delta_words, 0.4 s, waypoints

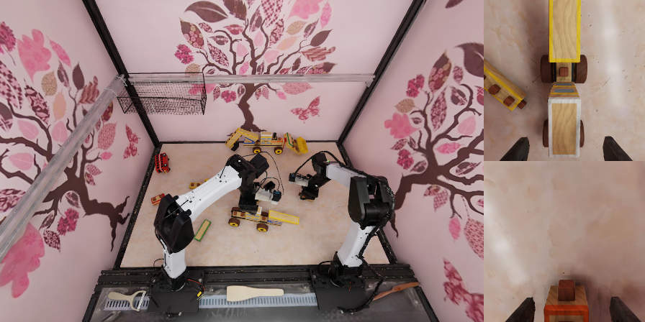R 307 855 495, -25 96 9, 33 -1 94, 58. L 48 716 357, 25 97 -6, -18 -2 -98, 58. Camera 887, 0 77 63, 100 0 0

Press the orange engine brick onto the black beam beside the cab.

R right 1 down 6 near 4 tipnear 1 cw 1 open 1 L left 5 up 1 away 2 tipaway 1 tipleft 1 open 1
